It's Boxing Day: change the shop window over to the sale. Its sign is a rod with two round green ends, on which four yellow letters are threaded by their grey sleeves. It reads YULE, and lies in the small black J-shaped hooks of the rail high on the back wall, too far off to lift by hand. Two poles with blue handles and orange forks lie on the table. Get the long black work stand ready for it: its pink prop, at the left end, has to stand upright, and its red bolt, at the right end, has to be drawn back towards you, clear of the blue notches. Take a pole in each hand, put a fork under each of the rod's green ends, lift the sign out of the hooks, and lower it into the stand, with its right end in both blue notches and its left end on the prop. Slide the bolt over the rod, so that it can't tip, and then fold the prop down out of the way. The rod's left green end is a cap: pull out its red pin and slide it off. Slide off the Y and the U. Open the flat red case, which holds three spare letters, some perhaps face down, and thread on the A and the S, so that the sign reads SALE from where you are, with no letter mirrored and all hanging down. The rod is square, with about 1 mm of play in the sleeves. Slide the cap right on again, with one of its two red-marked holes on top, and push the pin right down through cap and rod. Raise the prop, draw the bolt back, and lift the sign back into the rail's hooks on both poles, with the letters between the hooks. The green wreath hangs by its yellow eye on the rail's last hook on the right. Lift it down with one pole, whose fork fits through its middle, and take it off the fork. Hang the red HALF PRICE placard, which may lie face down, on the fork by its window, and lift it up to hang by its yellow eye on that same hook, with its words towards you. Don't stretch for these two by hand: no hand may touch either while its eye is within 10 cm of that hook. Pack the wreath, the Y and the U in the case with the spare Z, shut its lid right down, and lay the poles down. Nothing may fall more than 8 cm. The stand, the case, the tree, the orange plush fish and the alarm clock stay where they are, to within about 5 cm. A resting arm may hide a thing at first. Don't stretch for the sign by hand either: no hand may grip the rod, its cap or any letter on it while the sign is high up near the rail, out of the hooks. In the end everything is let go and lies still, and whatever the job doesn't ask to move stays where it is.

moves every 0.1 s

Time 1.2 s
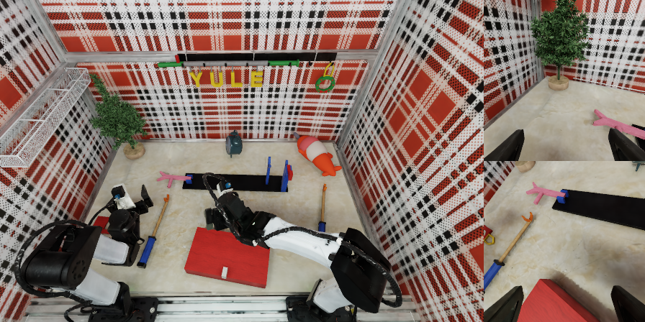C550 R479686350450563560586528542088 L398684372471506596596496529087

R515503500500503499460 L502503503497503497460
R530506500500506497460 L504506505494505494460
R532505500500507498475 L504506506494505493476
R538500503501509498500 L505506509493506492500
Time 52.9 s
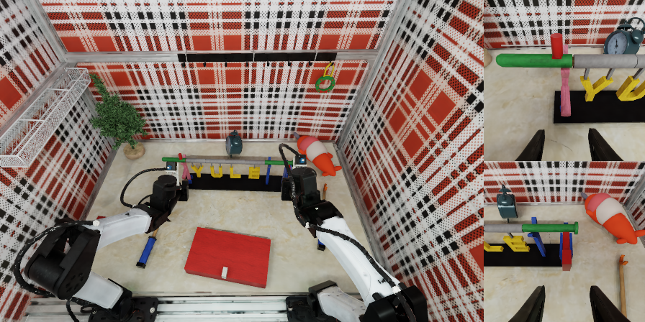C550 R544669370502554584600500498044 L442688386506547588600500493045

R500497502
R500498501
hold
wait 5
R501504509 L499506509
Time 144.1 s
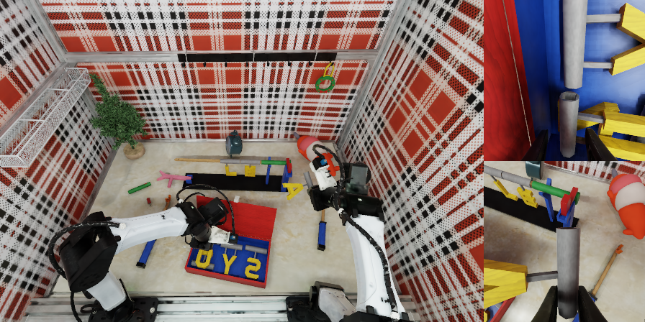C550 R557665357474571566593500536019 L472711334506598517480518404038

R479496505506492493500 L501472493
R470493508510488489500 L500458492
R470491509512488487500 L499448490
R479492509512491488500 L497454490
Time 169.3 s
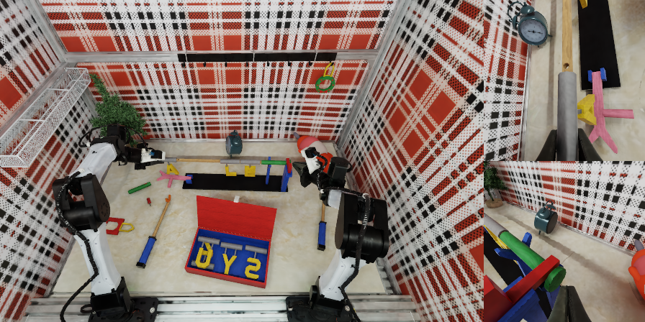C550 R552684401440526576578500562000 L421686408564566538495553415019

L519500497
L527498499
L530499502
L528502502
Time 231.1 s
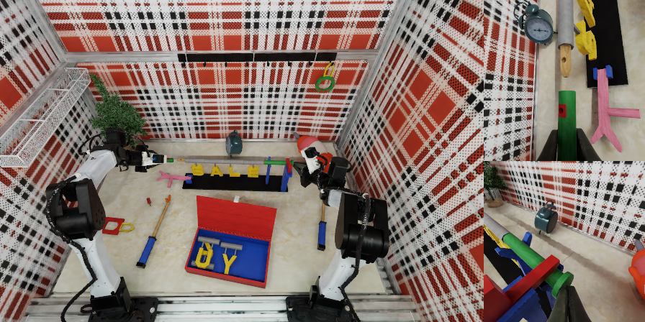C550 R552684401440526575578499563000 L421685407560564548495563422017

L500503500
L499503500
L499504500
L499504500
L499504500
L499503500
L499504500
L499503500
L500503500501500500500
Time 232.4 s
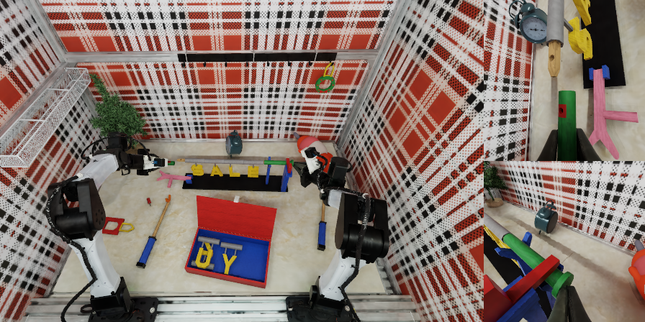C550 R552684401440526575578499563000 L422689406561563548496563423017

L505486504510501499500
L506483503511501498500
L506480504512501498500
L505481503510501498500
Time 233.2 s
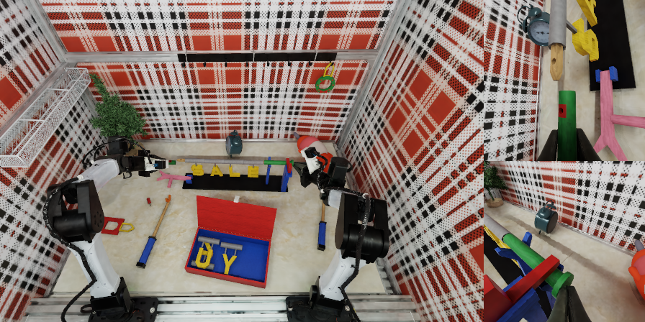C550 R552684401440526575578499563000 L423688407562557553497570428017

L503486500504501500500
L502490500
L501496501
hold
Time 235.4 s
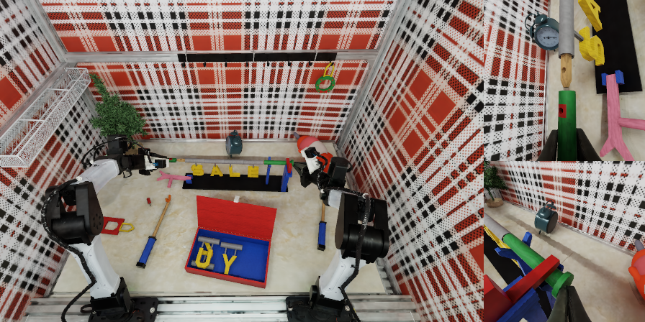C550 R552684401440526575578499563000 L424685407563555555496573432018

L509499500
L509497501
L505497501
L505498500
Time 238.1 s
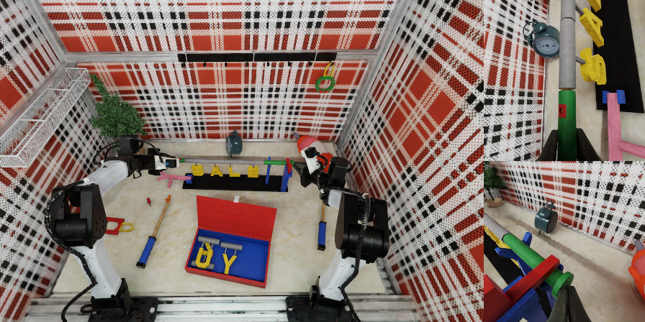C550 R552684401440526575578499563000 L433685407562556555497572430018

L507499500
L504499500
L503499500
L503499500
L503499500
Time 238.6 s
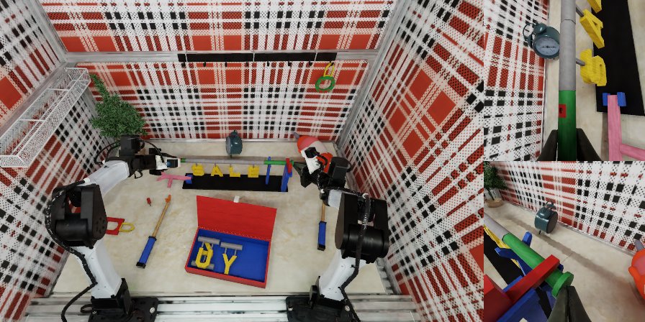C550 R552684401440526575578499563000 L434685407562556555497572430018

L503499500
L502498499
L502499499
L502499499
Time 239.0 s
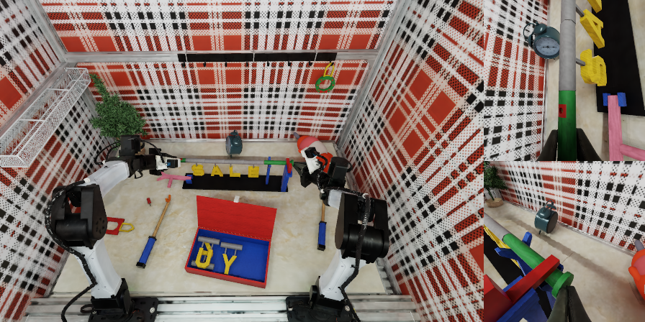C550 R552684401440526575578499563000 L434685407562556556497572431018

L502499499
L502499499
L502499499
L502499499
L502499499499501500514
L502499499499501500511
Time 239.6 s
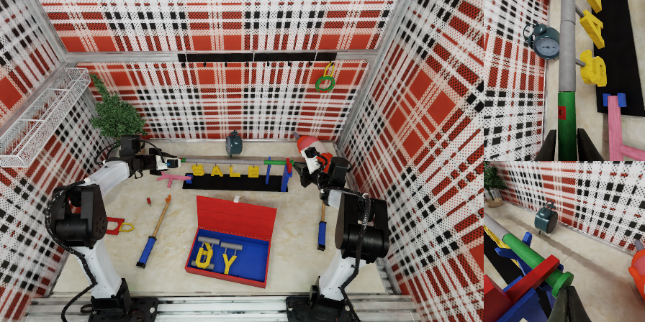C550 R552684401440526575578499563000 L434685407562556556497572431021

L501499500499501500507
L497498501
L495498502
L496497502
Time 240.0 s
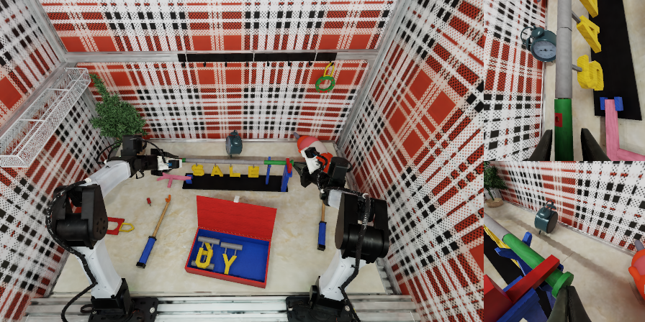C550 R552684401440526575578499563000 L436685406563556554496571430029

R511496492 L487490495
R522492484 L477485487501499500500
R527482477499497499500 L466477478
R529472474499495498500 L462473471
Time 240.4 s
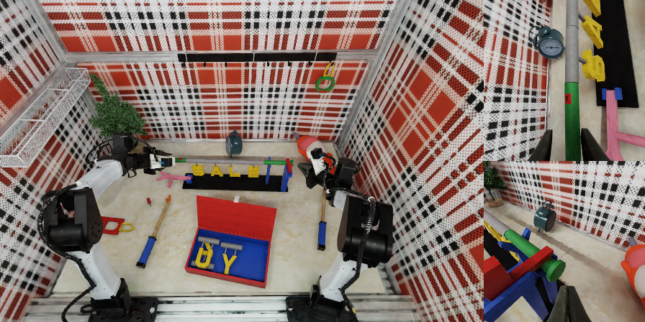C550 R558682397440527575578500563000 L429678403562555557498573432029

R516462479498487496500 L472487473493496498500
R504454487497482495500 L483505477486493496500
R498464490496483495500 L493517484484493496500
R489472485492481496500 L495521488481490495500
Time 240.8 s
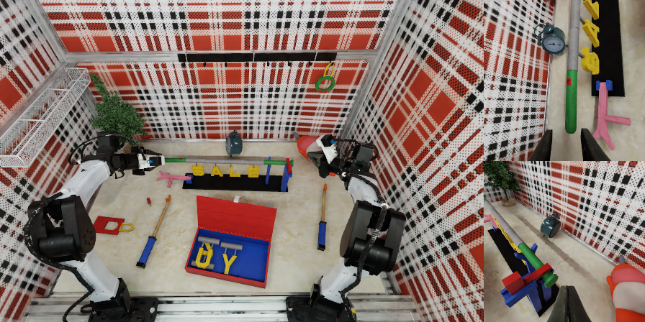C550 R561665397432529568568491572000 L424674398561556556503569427029

R483482482488479497500 L495520490480487495500
R485490485488483498500 L494517493483488497500
R473501483488485499500 L493516495483487497500
R460511480488487500500 L492515496483486497500
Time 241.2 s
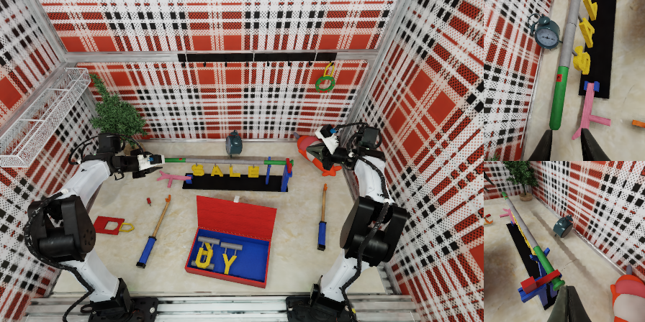C550 R557658395425536555556491582000 L423677396559562552513557419029

R454511485489488501500 L491513498484486497500
R456511491493492500500 L491514498483486497500
R461513495495496500500 L491515498483486498500
R463516497496498499500 L491517498482486498500
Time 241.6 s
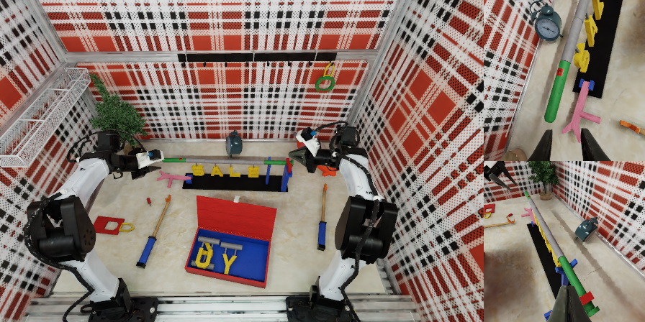C550 R542662392418539543546498589000 L422676395556566551524546415029

R462515497497500499500 L491521497481485497500
R462509499 L490523497481485497500
R464506500501502498500 L490525497480485497500
R465505502502502499500 L490524497480485497500
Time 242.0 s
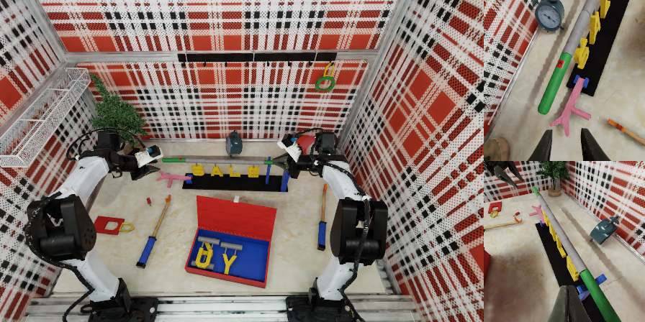C550 R528668390417541539542500591000 L421678394553570548536533413029

R465506504502502499500 L490523498481485498500
R465507502501503499500 L491523497481485498500
R464507503501503499500 L491524496481485498500
R463507503502503499500 L491524496481485498500
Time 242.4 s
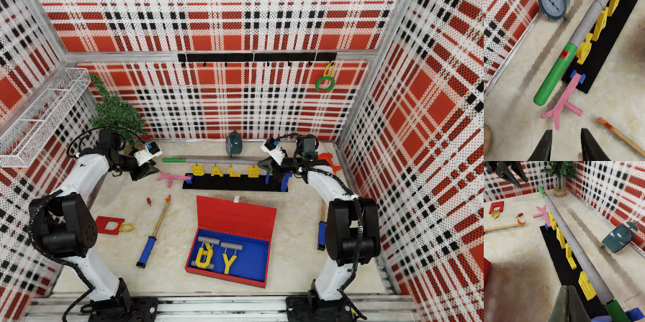C550 R516672389417541537541500591000 L419679394550574545546521414029

R465507504502503499500 L491524496481485499500
R465510504501503499500 L491523496482484500500
R464513505500503499500 L490523496482484500500
R465518506499503499500 L490523496482484500500
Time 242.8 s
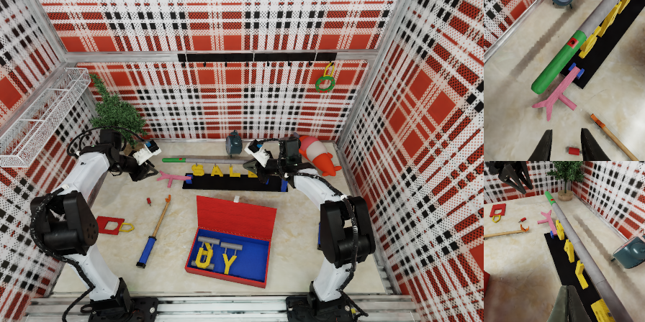C550 R501673388416541536538497592000 L417682393546579540559507419029

R464523506498503499500 L490523497482484500500
R464524506498503499500 L490524496482483501500
R465521506498503499500 L491524495483484501500
R464520506499503499500 L491523494483484501500
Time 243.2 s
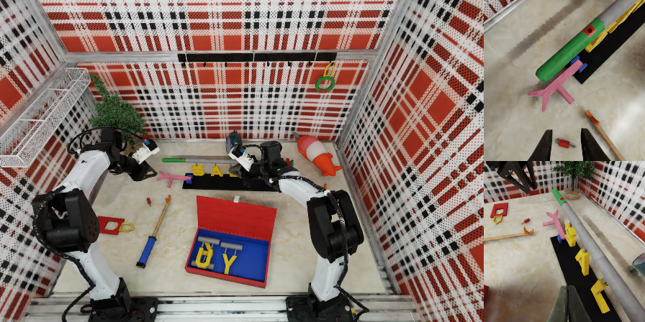C550 R488679387416542533536499593000 L415684393542583536569496428029

R463517507499503499500 L492523495483484502500
R463513509501503499500 L492523496483484502500
R461509510502503500500 L492523495482484502500
R460508510502503500500 L491523494482483502500
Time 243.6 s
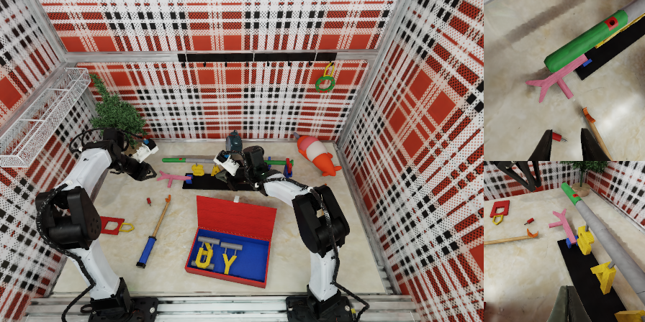C550 R475685386416544531534500594000 L414686392538587532578488439029

R461509510502503500500 L491523494482484502500
R462510510501503500500 L490524493481482502500
R464510510501503500500 L490525492479480502500
R477506510501504501500 L489526490478478502500
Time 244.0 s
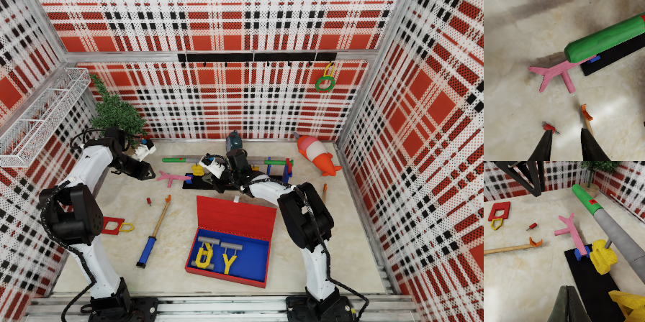C550 R462689386415545529533500595000 L412688392535590525587479455029

R489502510501504501500 L489527489478477503500
R499499511501504501500 L489527489478477504500
R500498511502504501500 L489526489478477505500
R500498510502504501500 L488526489479476506500
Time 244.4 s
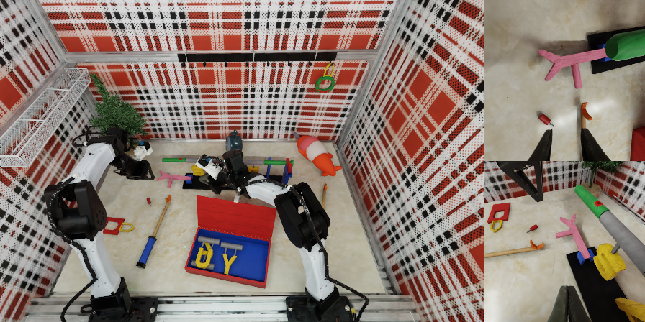C550 R460689386416545530533500594000 L410692391530594518594474478029

R500499510502503500500 L488526488479476507500
R501500509501503500500 L487526487479476508500
R500501506 L487525488479476509500
R501501502 L487525487479476510500
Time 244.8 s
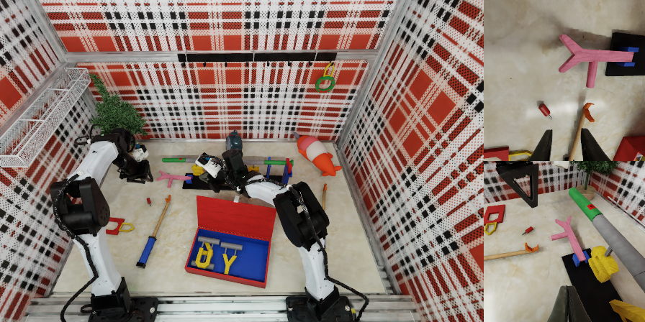C550 R460689388416544532536499593000 L407695390523597510597476503029

L487525486479476510500
L487525485479477510500
L487525484479477510500
L486525484479477510500
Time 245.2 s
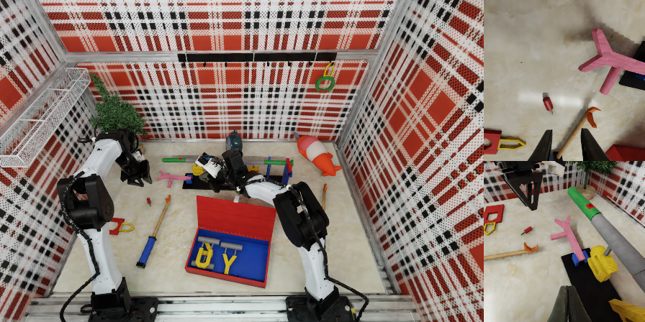C550 R460689388416544533536499593000 L405699389518598500595483527029

L486524483479476510500
L488525484482482509500
L491526484485488507500
L493525485488494506500
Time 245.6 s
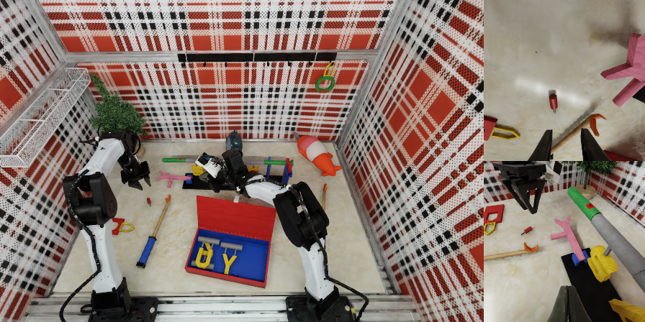C550 R460689388416544533536499593000 L403702388515599493590489543029

L494525486490496505500
L495527486490498505500
L495528487491498505500
L495527489492499505500
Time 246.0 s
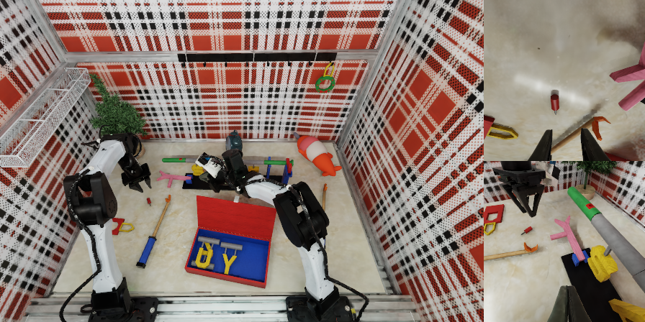C550 R460689388416544533536499593000 L403704387515599491588491546029

L495524490492499505500
L495521490493500505500
L495519490493500505500
L494519490493500505500
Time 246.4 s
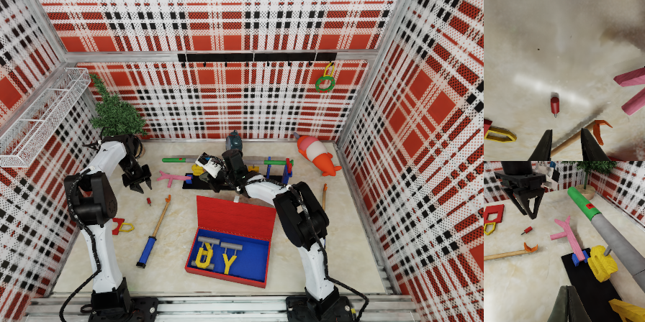C550 R460689388416544533536499593000 L403706387515599491588491546029

L495517490493500505500
L495517490493500505500
L496516491493501504500
L497512493495500503500
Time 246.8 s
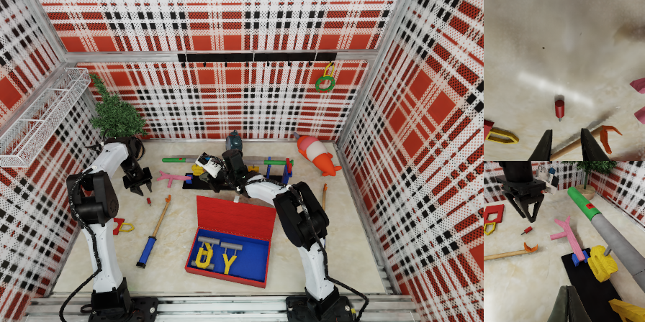C550 R460689388416544533536499593000 L402710385511598487588496547029

L497506495497500502500
L498500497
L500498500
L500497500
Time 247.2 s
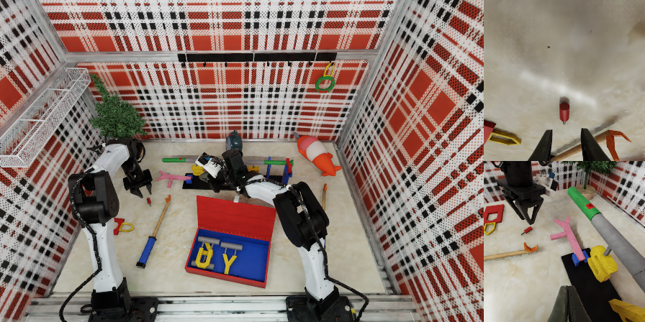C550 R460689388416544533536499593000 L402711384510598485588498547029

L501497500
L501497500
L501497500
L501498501
L500498501
L501498501
L500498502
L499506500
L497512498501499499500
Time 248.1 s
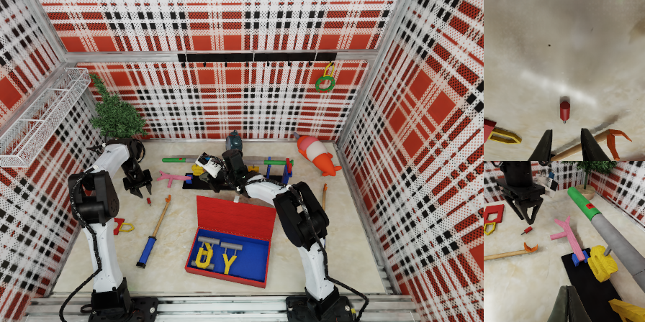C550 R460689388416544533536499593000 L402711384510598484588499547029

L497515498
L499516498
L501513501
L501513501
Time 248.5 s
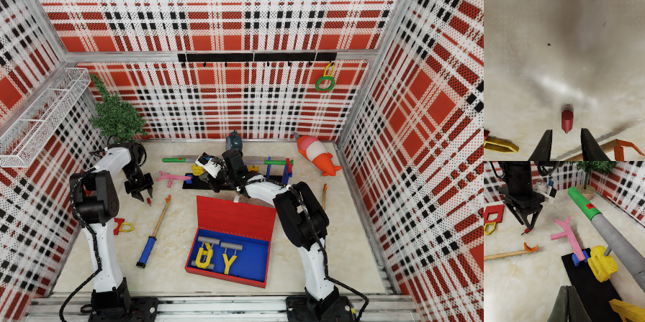C550 R460689388416544532536499593000 L402715382510598483588499547029

L501509501
L500508502
L500508502
L500510500
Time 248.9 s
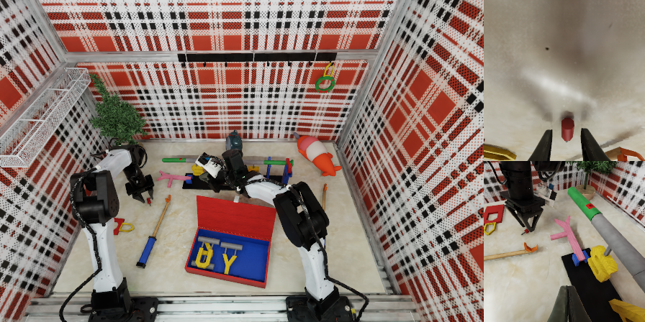C550 R460689388416544532536499593000 L402718382510598484588499547029

L501511499
L501508500
L500505501
L500503502
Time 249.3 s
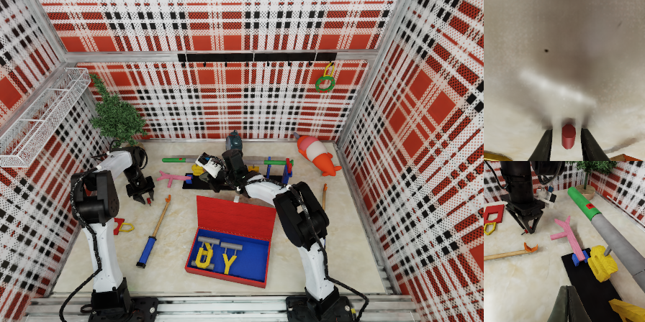C550 R460689388416544532536499593000 L402720382510598484588499547029

L500503501
L500503500
L501503500
L500502499
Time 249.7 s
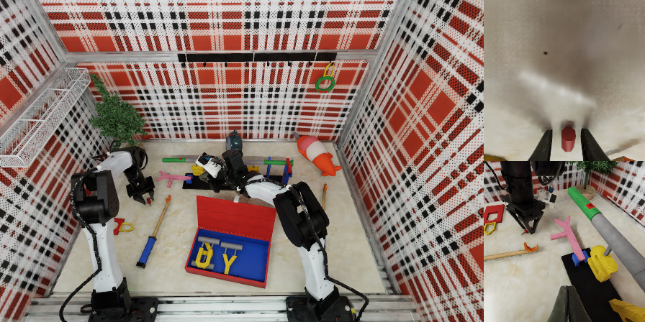C550 R460689388416544532536499593000 L402720382510598485588499547029

hold
hold
hold
hold
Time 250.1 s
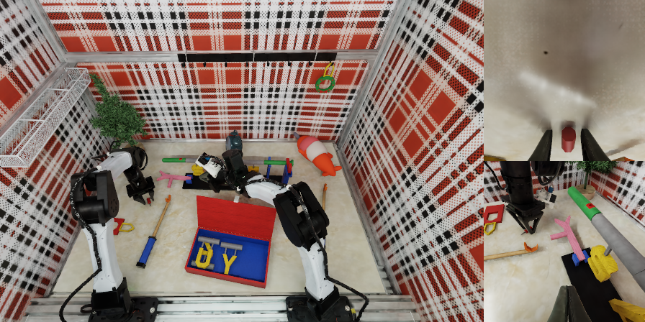C550 R460689388416544532536499593000 L402720382510598485588498547029

hold
hold
L501500500500501500495
L501500500499501500495
L501500500500500500492
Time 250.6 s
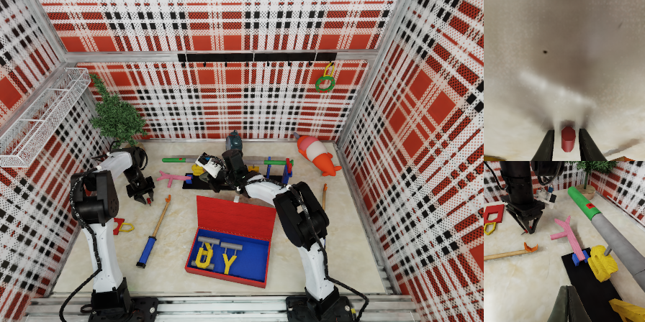C550 R460689388416544532536499593000 L402720382510598485588498547023

L500500500500500500492
L499500500499500500492
L499500500500500500492
L499500500500500500493
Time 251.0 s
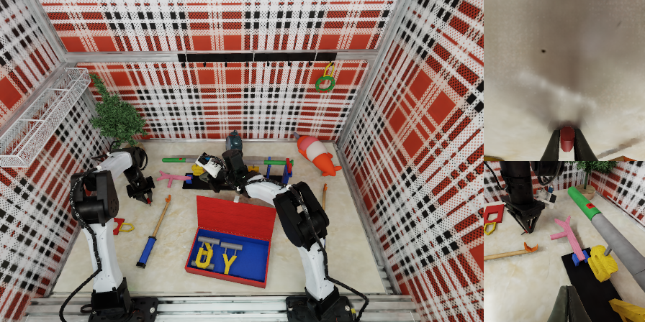C550 R460689388416544532536499593000 L402720382510598485588498547013

L500500500500501501495
hold
hold
hold
L499486500500500500506
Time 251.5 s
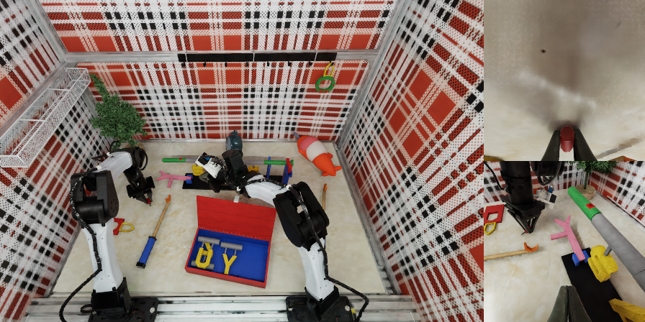C550 R460689388416544532536499593000 L402720382510598485588498547012

L500472500
L504459503505503500500
L508451506511505501500
L513453508517508501500
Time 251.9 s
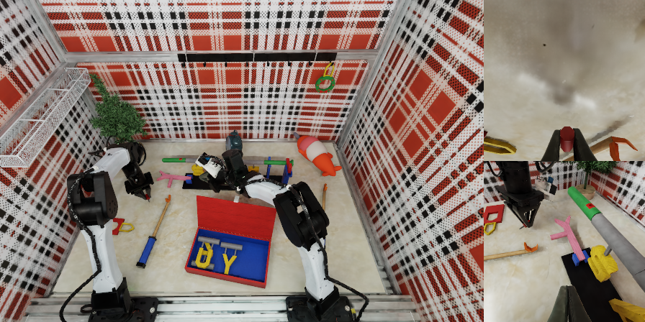C550 R460689388416544532536499593000 L403712383510599490589496546012

L518458511522510501500
L519467513524512501500
L518473518526512501500
L518473523528512502500
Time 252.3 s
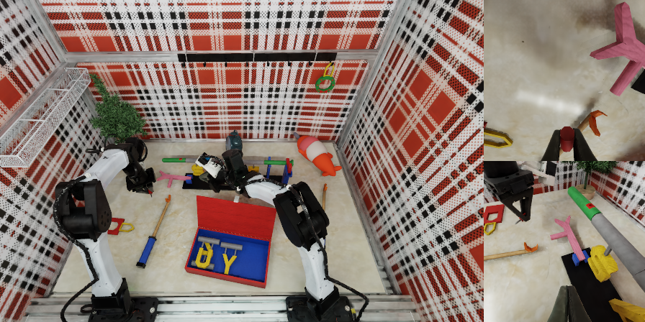C550 R460689388416544532536499593000 L409702384509599508593489535012

L518470527530512502500
L519467528531512502500
L518465529532512502500
L518465530533512502500
